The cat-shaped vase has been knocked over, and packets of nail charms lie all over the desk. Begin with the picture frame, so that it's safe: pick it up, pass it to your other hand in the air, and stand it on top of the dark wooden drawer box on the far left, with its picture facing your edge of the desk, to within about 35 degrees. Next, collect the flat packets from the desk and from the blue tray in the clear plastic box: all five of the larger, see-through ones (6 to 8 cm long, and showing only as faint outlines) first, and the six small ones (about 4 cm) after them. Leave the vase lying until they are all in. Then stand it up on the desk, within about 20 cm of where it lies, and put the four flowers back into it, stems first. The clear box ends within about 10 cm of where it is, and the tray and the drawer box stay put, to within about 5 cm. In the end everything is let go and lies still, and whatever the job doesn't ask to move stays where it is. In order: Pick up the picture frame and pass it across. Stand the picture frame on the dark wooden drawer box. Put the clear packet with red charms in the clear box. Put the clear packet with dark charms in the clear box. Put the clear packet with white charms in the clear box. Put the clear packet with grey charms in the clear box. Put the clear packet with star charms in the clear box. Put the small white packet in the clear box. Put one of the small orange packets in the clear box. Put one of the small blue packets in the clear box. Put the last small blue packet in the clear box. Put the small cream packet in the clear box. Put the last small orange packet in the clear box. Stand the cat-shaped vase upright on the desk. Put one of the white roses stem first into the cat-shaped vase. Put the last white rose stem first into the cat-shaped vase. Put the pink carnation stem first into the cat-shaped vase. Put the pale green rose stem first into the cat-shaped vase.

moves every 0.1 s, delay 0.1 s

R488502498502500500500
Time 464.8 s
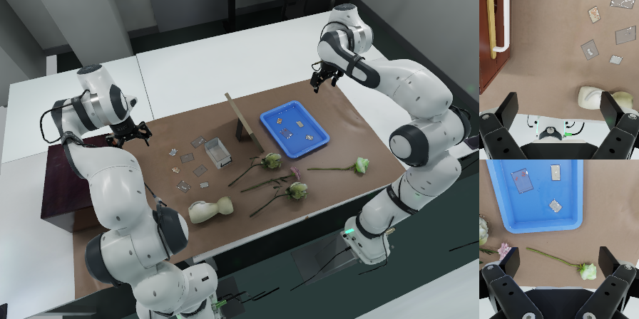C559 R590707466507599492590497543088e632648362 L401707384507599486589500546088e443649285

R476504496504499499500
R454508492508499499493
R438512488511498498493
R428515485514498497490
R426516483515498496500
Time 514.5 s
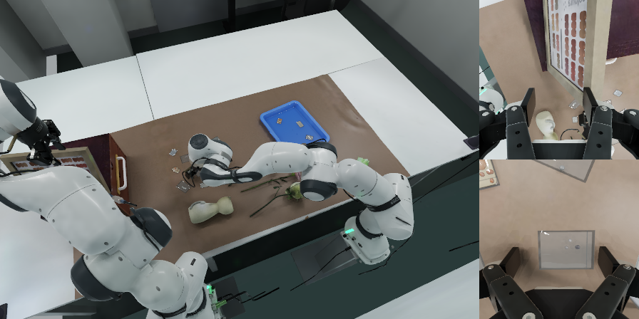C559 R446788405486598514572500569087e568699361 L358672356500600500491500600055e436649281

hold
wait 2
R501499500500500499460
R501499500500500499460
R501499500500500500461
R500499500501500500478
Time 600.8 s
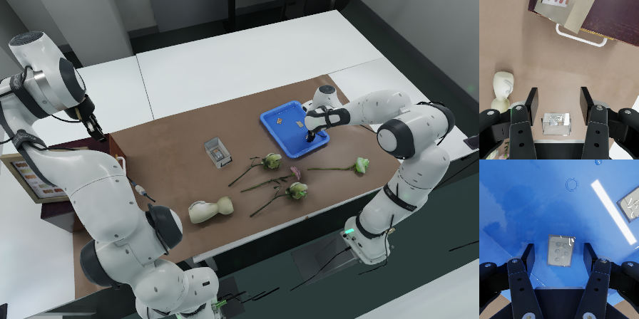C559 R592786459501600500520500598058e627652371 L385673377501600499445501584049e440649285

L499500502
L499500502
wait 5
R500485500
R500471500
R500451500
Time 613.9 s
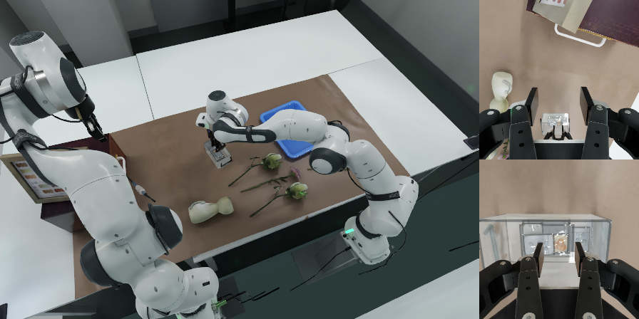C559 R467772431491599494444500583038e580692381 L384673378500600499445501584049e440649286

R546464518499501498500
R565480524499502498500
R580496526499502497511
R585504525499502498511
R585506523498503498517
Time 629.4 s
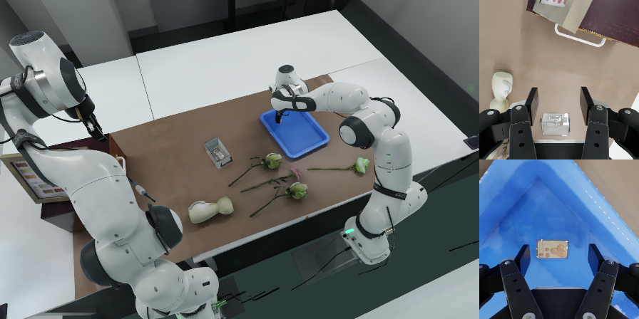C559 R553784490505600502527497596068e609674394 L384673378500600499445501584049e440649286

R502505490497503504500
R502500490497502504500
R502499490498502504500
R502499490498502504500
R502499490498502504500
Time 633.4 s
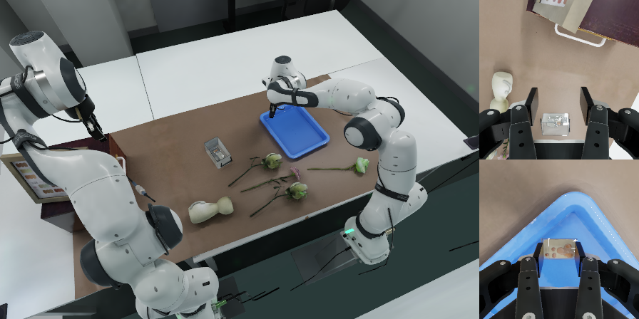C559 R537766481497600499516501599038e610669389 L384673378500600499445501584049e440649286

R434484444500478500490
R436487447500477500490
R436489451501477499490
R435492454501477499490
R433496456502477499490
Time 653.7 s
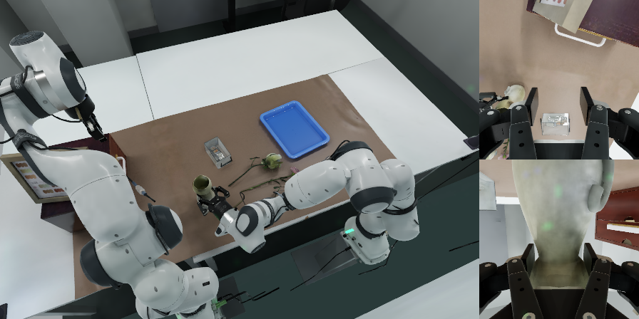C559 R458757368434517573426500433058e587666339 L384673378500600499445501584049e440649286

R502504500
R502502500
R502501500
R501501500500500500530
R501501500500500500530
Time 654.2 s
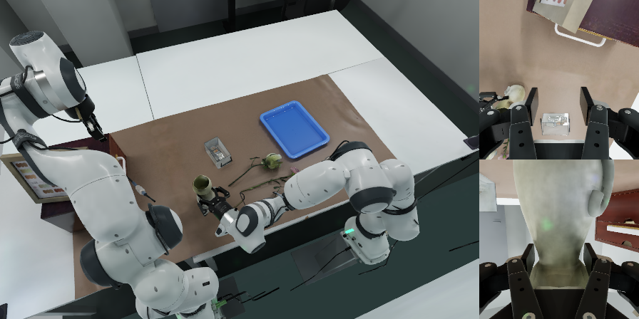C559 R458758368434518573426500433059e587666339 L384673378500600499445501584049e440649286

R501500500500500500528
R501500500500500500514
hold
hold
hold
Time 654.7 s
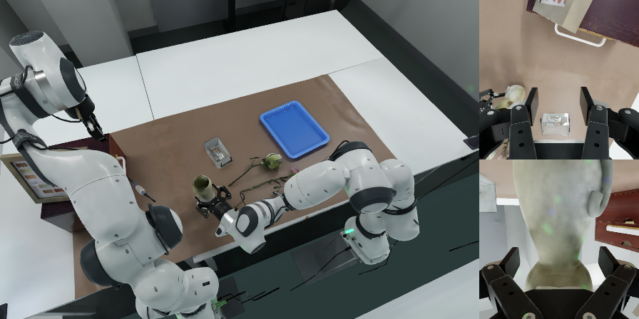C559 R458758368434518573426500433088e587666339 L384673378500600499445501584049e440649286

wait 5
R510497490
R519494480
R530489468
R540482459
R554476464496505498494
R565473474492510497494
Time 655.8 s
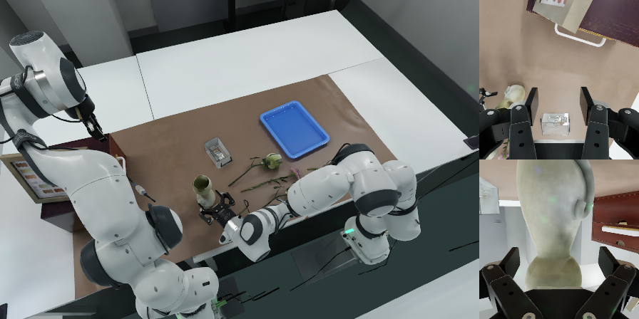C559 R463759359435519573425500433088e590664336 L384673378500600499445501584049e440649286

R577471496485518493481
R586469514481524490486
R590469526478528488473
R591470530475529487486
R589474532472530489477
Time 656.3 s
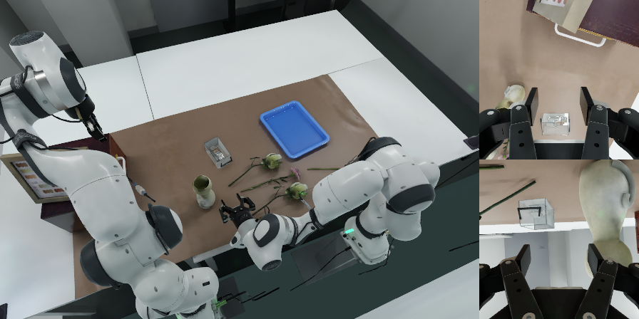C559 R490753359462542582408494460061e606653335 L384673378500600499445501584049e440649286

R586477532470531491490
R576482533468532495488
R568485535467533499500
R557489537466534503500
R550492538466535506500
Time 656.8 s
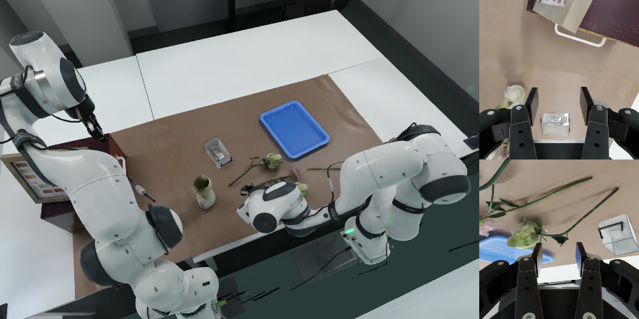C559 R518747370502576565400496509041e624646339 L384673378500600499445501584049e440649286

R541496540467535511500
R532498541468535514500
R521501546470535519500
R513504550472535522500
R504507555475535525500
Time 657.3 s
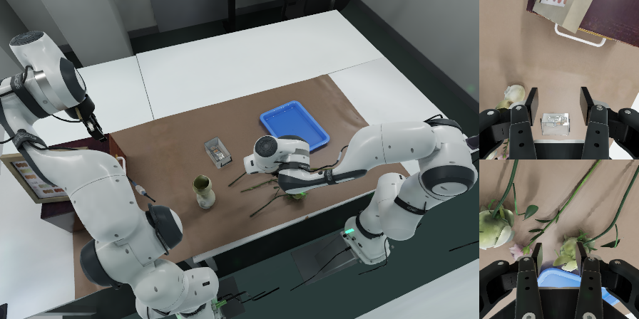C559 R531747384514596526416498554041e632645344 L384673378500600499445501584049e440649286

R499509558477536527500
R493518555480533526500
R489528552482531524500
R487537535489520516500
R487543520495511508500
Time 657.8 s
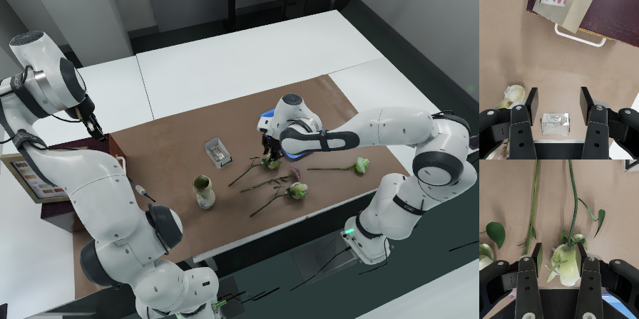C559 R529752407483598491456500590041e633645349 L384673378500600499445501584049e440649286

R489532507499504503500
R490519501
R493506500
R495499501500498503500
R496496501500498503500
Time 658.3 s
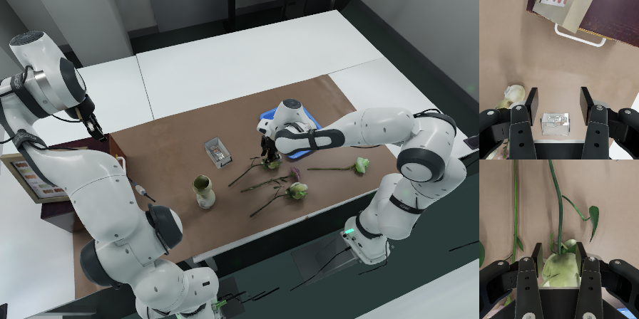C559 R527762410479597490463502593041e626647352 L384673378500600499445501584049e440649286

R496497501500497503500
R497497501501497502500
R499498502
R500498502
R501499501
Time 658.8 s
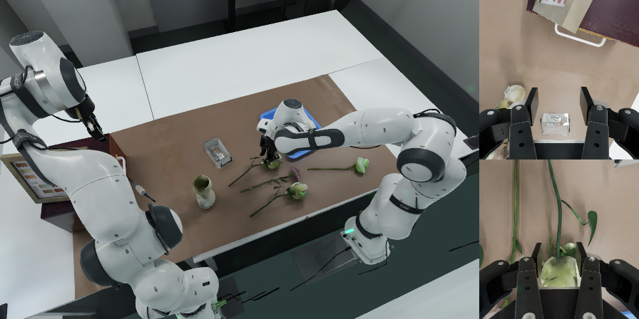C559 R526762410477597490462501592041e626647352 L384673378500600499445501584049e440649286

hold
hold
hold
hold
R497511498
R494523497
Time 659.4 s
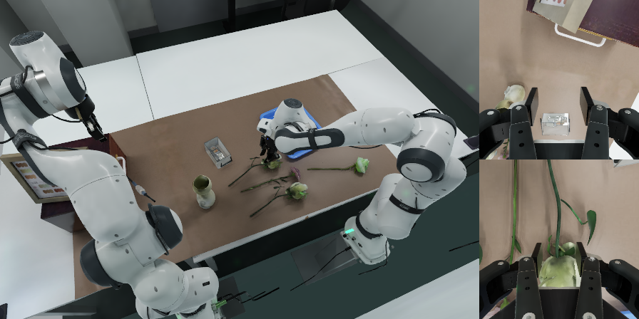C559 R526762410477597490461501592041e626647352 L384673378500600499445501584049e440649286

R492535496
R492545497
R493545498
R494539499
R496527501
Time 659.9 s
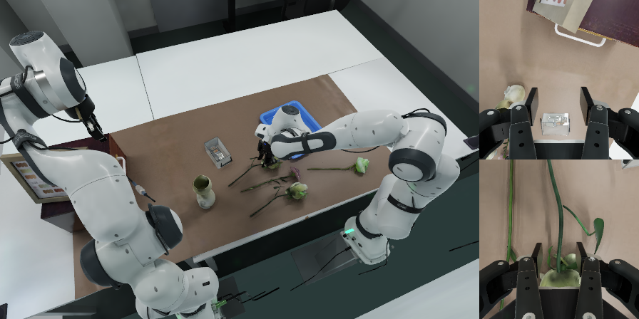C559 R524771408476596489461501592041e621648354 L384673378500600499445501584049e440649286

R498516501
R498508501
R498504501
R498504501500500500460
R498504501500500500460
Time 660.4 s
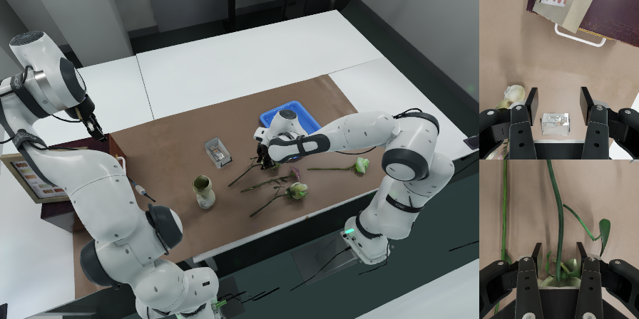C559 R523775408477597489461501592040e618649355 L384673378500600499445501584049e440649286

R498504501500500499461
R499504501500500499478
R499504501500500499495
R499504501
R499504501
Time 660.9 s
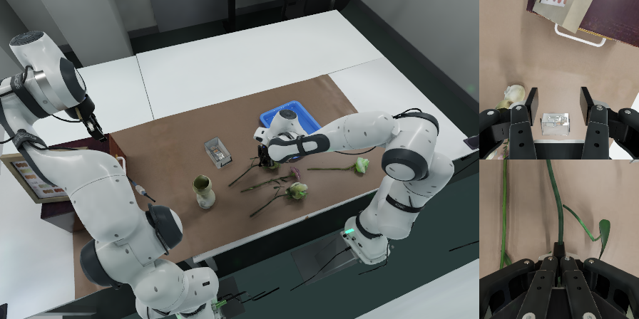C559 R523775408477597489461501592002e617649355 L384673378500600499445501584049e440649286

R499503501
R499502501
hold
hold
hold
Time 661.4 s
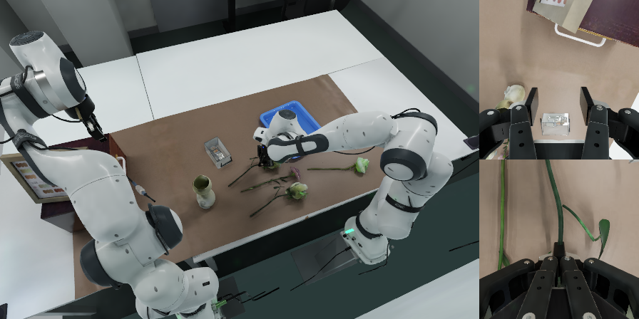C559 R523776408477597489461501592002e617650355 L384673378500600499445501584049e440649286

R500488500
R500475500
R498457498501498499499
R498441497502496498499
R494423490506490495499
R491411484508485493499
R486404478511479491499
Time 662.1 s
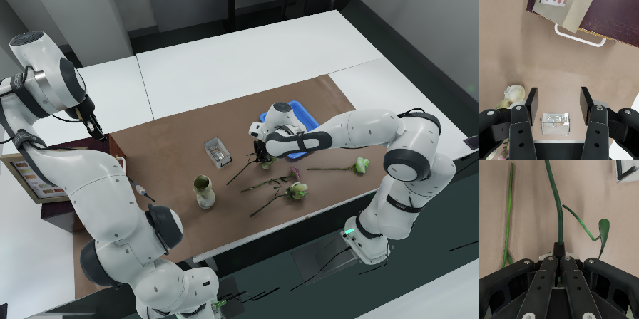C559 R518764408481598490454500589002e619649354 L384673378500600499445501584049e440649286

R483404476513476490499
R480408477515474489499
R479411480517473489499
R476415481520469490499
R472417483522466490499
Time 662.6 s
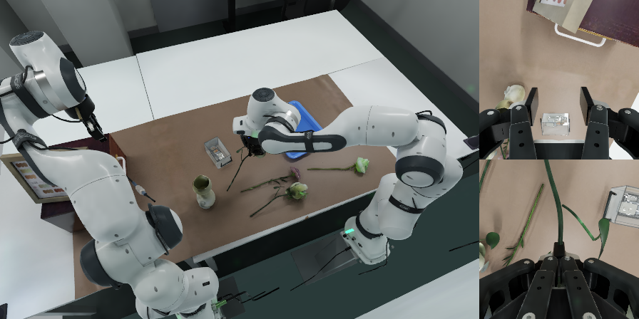C559 R509732397494600501426495567002e621647349 L384673378500600499445501584049e440649286

R467421483525464492499
R463424483526462493499
R460430483528461496499
R460433483528460498499
R460438483529460501499
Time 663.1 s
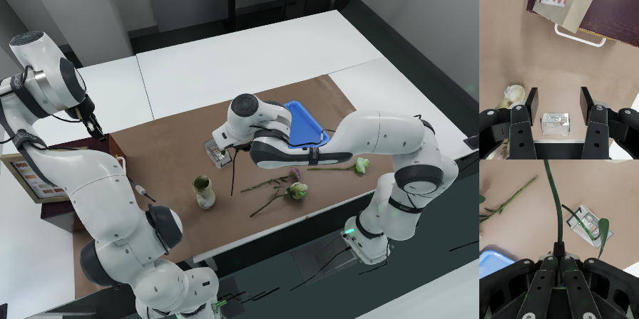C559 R496708387494597524404487526002e617648346 L384673378500600499445501584049e440649286

R460441482529460504499
R459447481528459509499
R461452480527459512499
R465459479526459514499
R472464477526459516499
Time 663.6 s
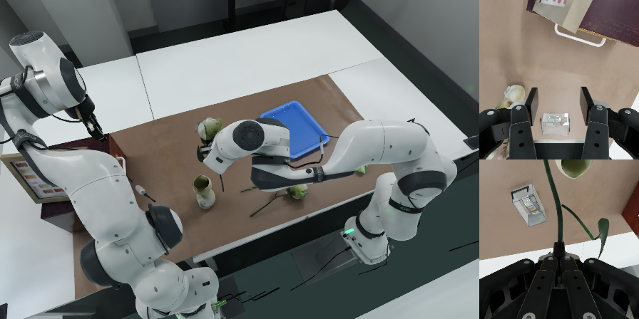C559 R473690375464582544409480463002e616649343 L384673378500600499445501584049e440649286

R484470479522465514499
R494474481519471512499
R508479492513482508499
R516481500509491505499
R520483504507496503499
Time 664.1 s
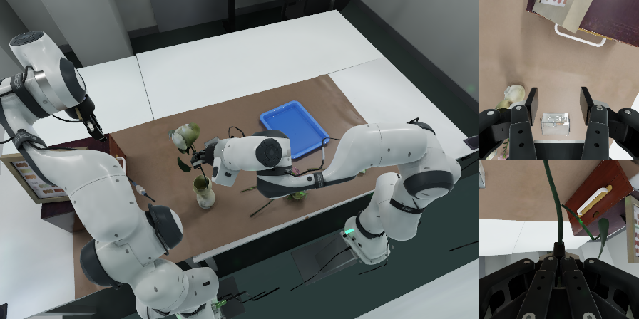C559 R459685366436566538435478427002e619648342 L384673378500600499445501584049e440649286

R520483505506499503499
R520483505505499503499
R520484505504499503499
R519486504503500502499
R517489502
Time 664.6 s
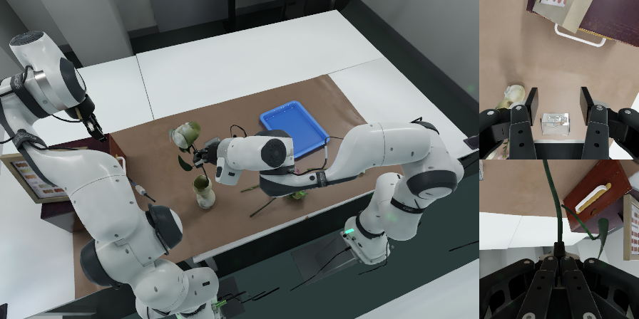C559 R461683367434564539437480425002e621647342 L384673378500600499445501584049e440649286

R511492500
R505496498
hold
R497501500
R496501501
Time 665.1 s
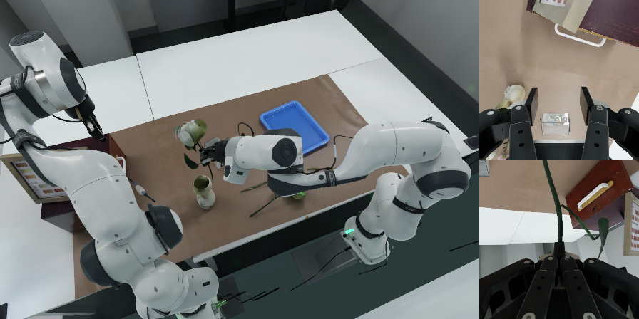C559 R466680367433563540437481424002e626646342 L384673378500600499445501584049e440649286

R496500501
R495500501
R495500500
R495500500
R495500500
R495500500
R495500500
R496499500
R496498500
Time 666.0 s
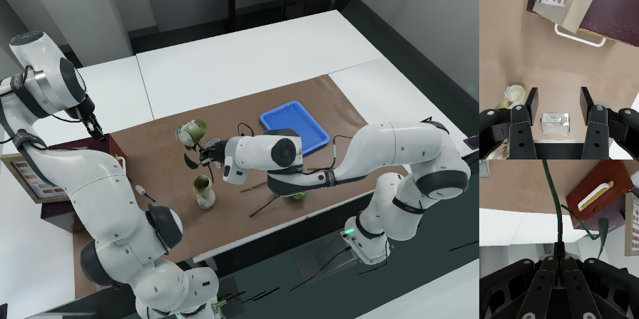C559 R465681368433563540437481425002e626646342 L384673378500600499445501584049e440649286

R497498500
R498499500
hold
hold
hold
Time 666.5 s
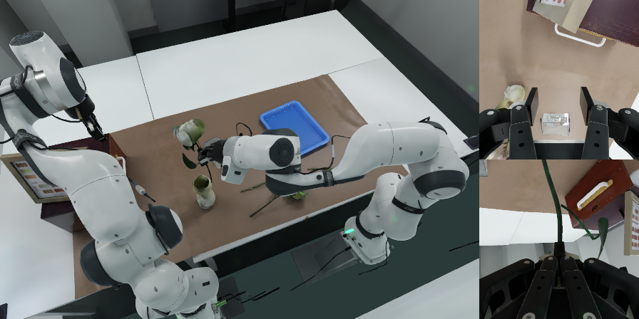C559 R464681368433563540437480425002e624646342 L384673378500600499445501584049e440649286

hold
R492504506
R482507512499500499499
R472513519
R464517524498501498499
R466524520
R472529515
R481533507
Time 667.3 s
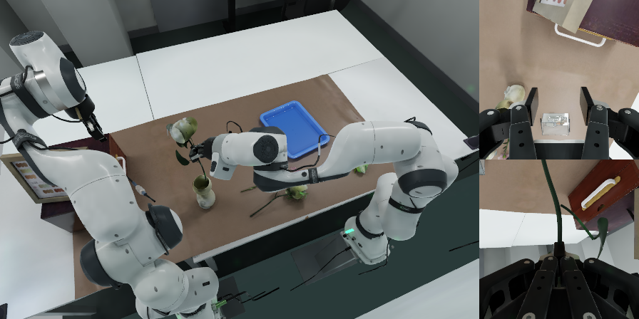C559 R456686374435564541435481427002e616649344 L384673378500600499445501584049e440649286

R490534503
R496533501
R501535500
R504537499
R506539499
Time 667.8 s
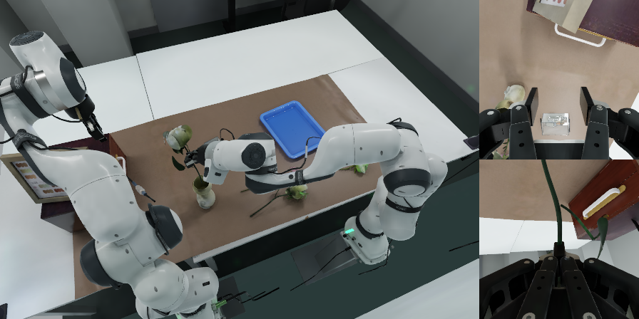C559 R451699375436565540435481427002e609651346 L384673378500600499445501584049e440649286

R507540499
R507540499
R507539499
R507539498
R508537497500498502499
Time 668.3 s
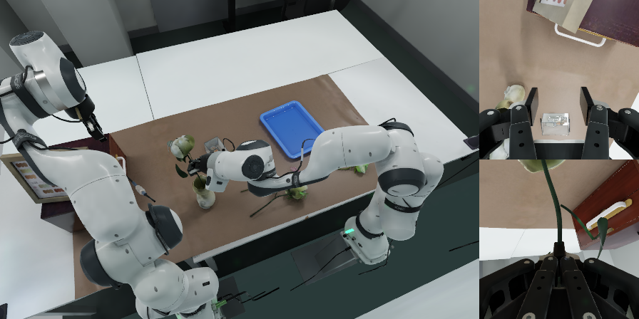C559 R451714375435565541435481427002e607653346 L384673378500600499445501584049e440649286

R509535496
R510534495501498502499
R511533493501498502499
R510531491502498502499
R510530490501498502499
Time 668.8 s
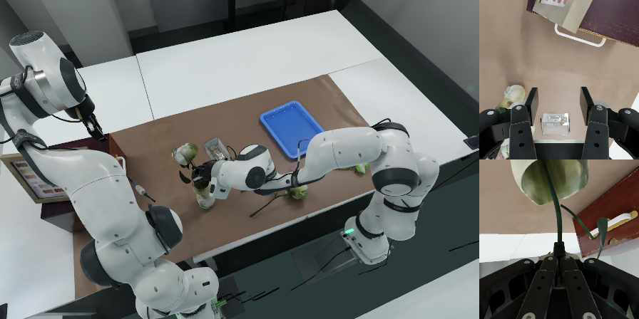C559 R452726375433562542436481426002e604654347 L384673378500600499445501584049e440649286

R509521492
R508512494
R507505496
R507501496
R507501496
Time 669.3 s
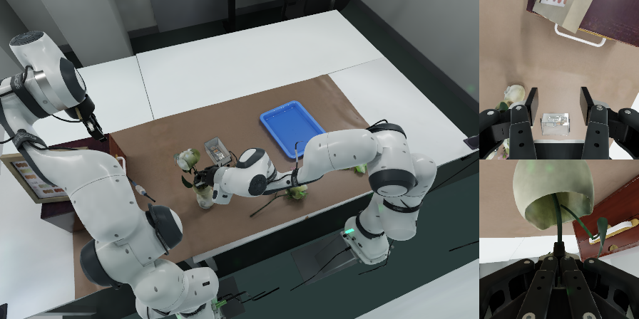C559 R453732374432560542437481425002e602655347 L384673378500600499445501584049e440649286

R507501496
R507501497
R506500498
R506498499
R505496499
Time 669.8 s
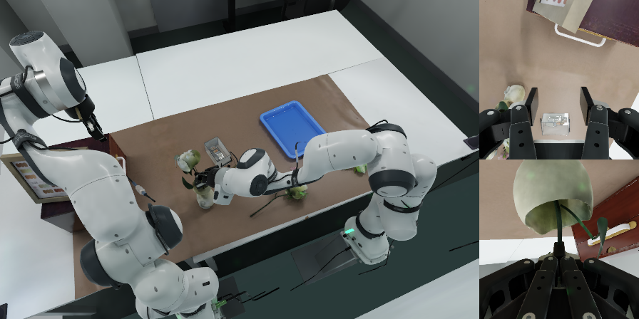C559 R453733373432561541438481424002e602655347 L384673378500600499445501584049e440649286

R504496500
R504496500
R502498500
hold
hold
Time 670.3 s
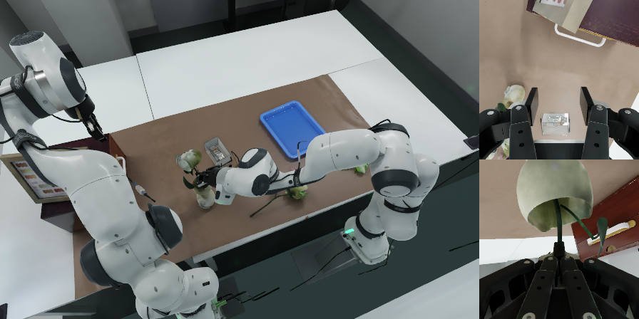C559 R455732373432561541438480424002e604654346 L384673378500600499445501584049e440649286

hold
hold
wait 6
R499501501501500500540
R499501501500500500540
R499501500500500500540
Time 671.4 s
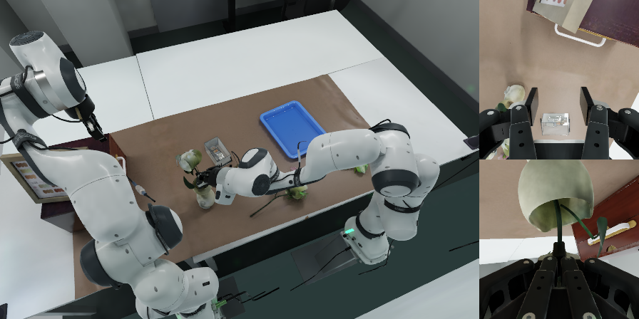C559 R455732373432561541438481424009e604654346 L384673378500600499445501584049e440649286

R499501500500500500540
R499501500500500500531
R499501500500500500518
R498501500500500500505
hold
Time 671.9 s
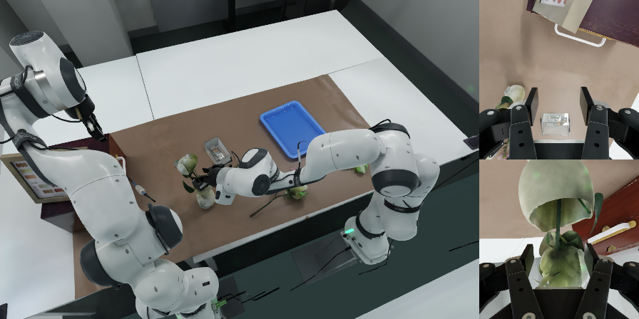C559 R455732373432561541438481424060e604654346 L384673378500600499445501584049e440649286

hold
hold
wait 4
R509498493
R520497487
R532496480
